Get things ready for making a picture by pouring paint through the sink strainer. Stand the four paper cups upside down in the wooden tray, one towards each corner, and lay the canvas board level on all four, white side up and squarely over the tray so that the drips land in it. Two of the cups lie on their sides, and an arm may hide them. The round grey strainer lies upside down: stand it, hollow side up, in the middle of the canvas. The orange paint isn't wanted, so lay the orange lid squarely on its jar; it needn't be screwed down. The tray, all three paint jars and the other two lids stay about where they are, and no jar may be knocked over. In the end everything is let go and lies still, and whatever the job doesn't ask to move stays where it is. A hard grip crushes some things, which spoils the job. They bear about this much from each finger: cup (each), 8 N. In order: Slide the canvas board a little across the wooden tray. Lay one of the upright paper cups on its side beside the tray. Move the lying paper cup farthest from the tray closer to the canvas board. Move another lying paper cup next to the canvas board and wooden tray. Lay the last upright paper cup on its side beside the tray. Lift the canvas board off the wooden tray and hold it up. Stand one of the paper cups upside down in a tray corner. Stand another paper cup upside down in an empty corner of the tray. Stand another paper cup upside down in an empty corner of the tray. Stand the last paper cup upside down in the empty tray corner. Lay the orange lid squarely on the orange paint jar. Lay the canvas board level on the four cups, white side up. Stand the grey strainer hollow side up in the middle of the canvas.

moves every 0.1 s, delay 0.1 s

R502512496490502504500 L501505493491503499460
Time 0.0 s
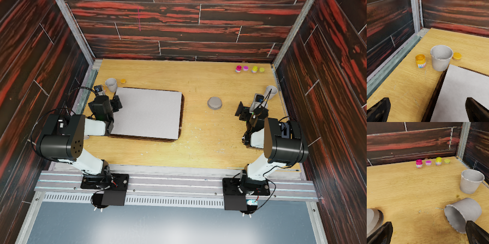C560 R586690389515526595598506483091 L404693397466537587593500536092

R505524492480504508500 L503510486481506497460
R510535482463512517500 L507511469463514492460
R515539475450518524500 L509510457450520488460
R519537469442527528500 L511505449441524485460
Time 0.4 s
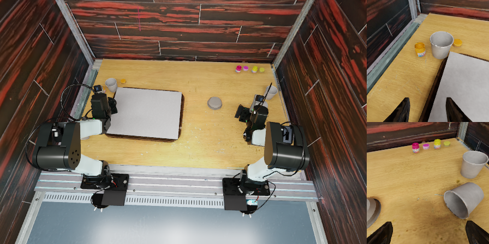C560 R587695388515546588597511478091 L404693393472553580595503531034

R520540458434533530500 L517511439434528483475
R520536454431539529500 L521515430432528481493
R520528453430543527500 L522512425434527480500
R522513463436546522500 L512497460460521489500
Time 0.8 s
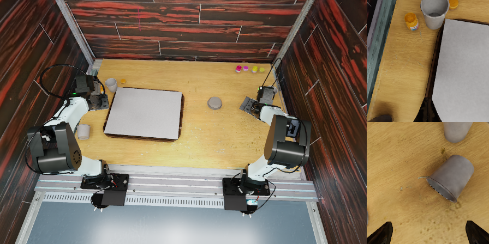C560 R593701389515583553584518448091 L404690385491587549599504511000

R523499471441546517500 L501481498487516497500
R516495460442541511500 L499480509501511500500
R508496443440534508500 L498485509503507500500
R513481483475525502500 L500495502501504499500
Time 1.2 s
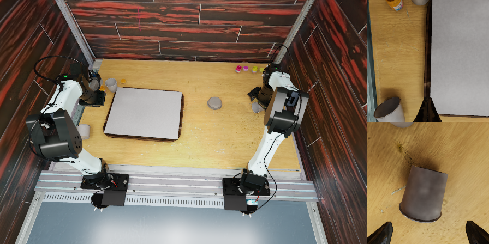C560 R602703393508600504554499416091 L404686383500595532600502496000

R524461538510519495500 L500496500500503499500
R522459544520513492500 L500496501
R516471530515508493500 L500496500
R508490504504505496500 L500497501
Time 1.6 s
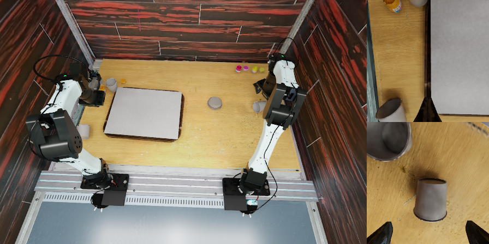C560 R608695401510599505539501408091 L404686383500595532600502494000

R505495495499503498500 L500498501
R505495494498503498500
R505495494498502498500
R504495494499502498500
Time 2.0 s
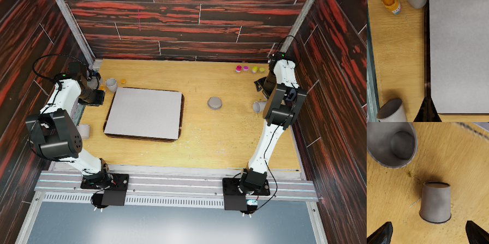C560 R608695402511599506537502407091 L404685383502595532600501493000

R503495495
R502495497
R500495497
R500495498
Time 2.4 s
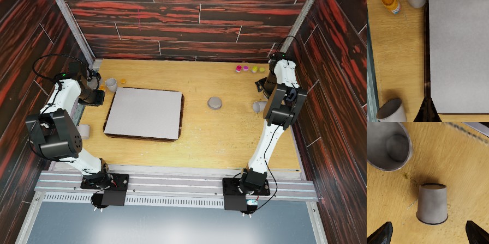C560 R609695401512599505535500406091 L404685383502595532600501493000

R500495499
R500496500
hold
hold
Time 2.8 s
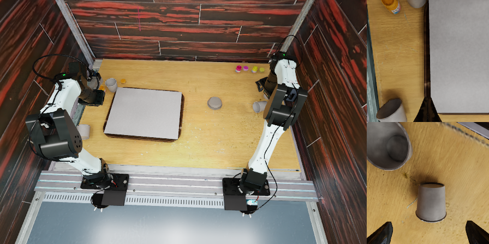C560 R609693401513599505535501406091 L404686383502595532600501493000

R499502500
R499502500
hold
hold
R499502500
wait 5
R500503501500500501484 L499504505
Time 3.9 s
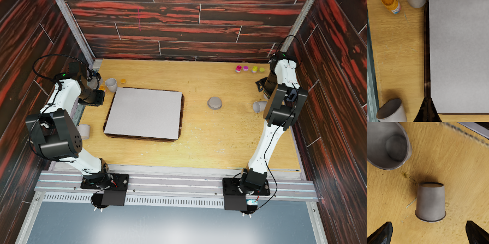C560 R609694401513599505535500406091 L404686383502595532600501493000

R500505501500500501484 L498508510502500500500
R500510501499500503492 L497522521504500501500
R500515501498501505500 L496532530506500501500
R501520501498501506500 L496544533505500501500
